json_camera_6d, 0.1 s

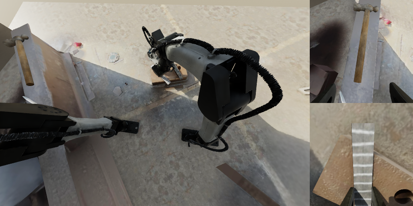R 34 -188 555, -8 8 99, 76 -64 11, 25. L -548 -122 274, -40 -36 85, 79 -60 11, 77. Camera 565, -6 -21 -98
{"right": {"position": [0.034, -0.188, 0.555], "rotation": [-0.646, -0.763, 0.009, 0.759, -0.641, 0.112], "gripper": 0.025}, "left": {"position": [-0.548, -0.122, 0.274], "rotation": [-0.471, -0.711, -0.522, 0.788, -0.605, 0.112], "gripper": 0.077}}

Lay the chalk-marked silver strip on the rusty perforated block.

{"right": {"position": [0.044, -0.195, 0.558], "rotation": [-0.643, -0.766, 0.009, 0.763, -0.640, 0.086], "gripper": 0.000}, "left": {"position": [-0.531, -0.104, 0.296], "rotation": [-0.539, -0.737, -0.408, 0.787, -0.613, 0.069], "gripper": 0.077}}
